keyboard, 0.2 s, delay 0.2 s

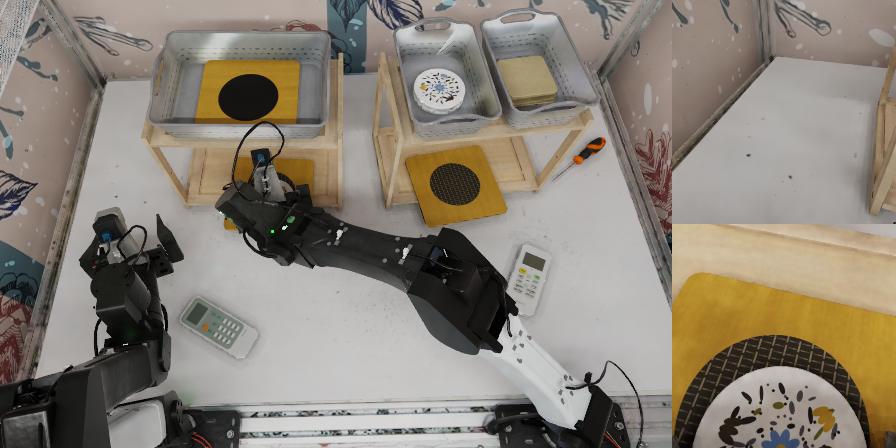R -123 763 426, -15 64 76, 98 -2 21, 92. L -346 699 327, -35 21 91, 94 4 35, 93. Camera 808, 0 90 44, 100 0 0

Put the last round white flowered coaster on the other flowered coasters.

-
